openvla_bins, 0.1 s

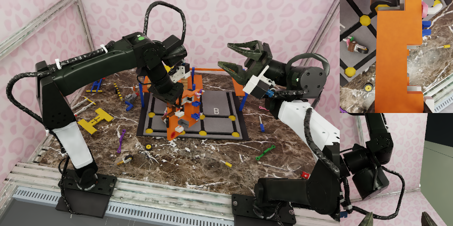R 143 -144 523, -96 -28 -9, 25 -63 -74, 52. L 12 -34 711, 34 54 77, 75 34 -57, 43. Camera 746, 0 -67 -74

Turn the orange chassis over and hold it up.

125 135 135 135 129 123 141 128 128 128 128 128 128 0
